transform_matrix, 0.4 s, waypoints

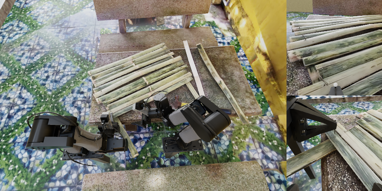R 162 -13 55, 12 91 -39, 99 -13 -1, 92. L 167 110 59, 98 -7 -19, -6 -100 7, 1. Camera -135 -45 856, 46 -3 -89, -7 -100 0
right matrix: 0.059 0.991 0.118 0.162 0.388 -0.131 0.912 -0.013 0.920 -0.008 -0.392 0.055; gripper: 0.092
left matrix: 0.190 -0.059 0.980 0.167 0.055 -0.996 -0.070 0.110 0.980 0.067 -0.186 0.059; gripper: 0.001

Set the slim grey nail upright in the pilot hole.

right matrix: 0.057 0.991 0.118 0.162 0.388 -0.131 0.912 -0.013 0.920 -0.007 -0.392 0.055
left matrix: 0.187 -0.058 0.981 0.168 0.032 -0.997 -0.066 0.110 0.982 0.044 -0.184 0.056; gripper: 0.000
